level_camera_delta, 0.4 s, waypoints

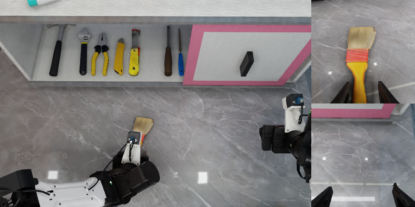R 337 758 262, 0 82 57, 100 0 0, 92. L -62 855 224, 15 69 71, 98 -2 -20, 44. Camera 879, -1 91 42, 100 1 0

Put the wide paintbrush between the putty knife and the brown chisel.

R500500500500501500501 L491508500502497501501
